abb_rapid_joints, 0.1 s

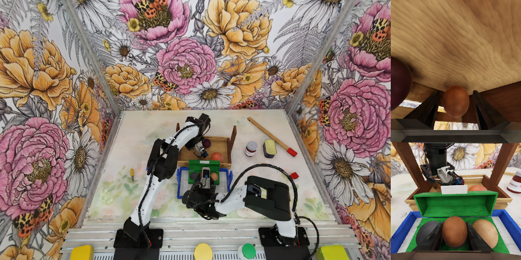R joints 74 116 53 13 69 51, 259 23 54, 96 -4 -28, -6 -100 -5, 41. L joints -30 141 124 -64 -16 112, 463 86 29, 25 17 -95, -62 78 -2, 58. Camera -126 71 889, 63 -1 -78, -1 -100 0
T_ROB_R: MoveAbsJ [74.0,116.4,53.4,13.4,69.3,50.9], vmax, fine, tool0;
T_ROB_R: g_MoveTo 40.8;
T_ROB_L: MoveAbsJ [-30.4,141.2,123.6,-64.5,-16.2,111.9], vmax, fine, tool0;
T_ROB_L: g_MoveTo 57.6;

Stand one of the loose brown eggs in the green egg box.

T_ROB_R: MoveAbsJ [73.9,116.3,53.0,14.1,69.4,50.6], vmax, fine, tool0;
T_ROB_R: g_MoveTo 37.5;
T_ROB_L: MoveAbsJ [-30.4,141.0,123.8,-64.3,-16.1,112.0], vmax, fine, tool0;
T_ROB_L: g_MoveTo 56.6;
